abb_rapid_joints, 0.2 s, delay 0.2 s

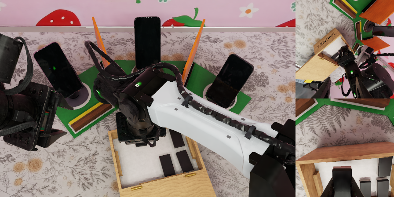R joints 49 125 109 -65 6 40, 314 27 101, 17 4 -98, 14 -99 -2, 26. L joints -21 76 84 -70 15 -93, 262 161 277, 34 -41 -85, 85 -25 46, 42. Camera 6 7 759, 53 0 -85, 0 -100 0
T_ROB_R: MoveAbsJ [49.2,125.0,108.7,-65.5,6.3,39.9], vmax, fine, tool0;
T_ROB_R: g_MoveTo 26.4;
T_ROB_L: MoveAbsJ [-20.9,75.8,84.2,-70.2,15.1,-93.3], vmax, fine, tool0;
T_ROB_L: g_MoveTo 41.9;

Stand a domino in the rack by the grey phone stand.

T_ROB_R: MoveAbsJ [50.4,111.4,99.3,-55.3,2.5,44.8], vmax, fine, tool0;
T_ROB_R: g_MoveTo 19.4;
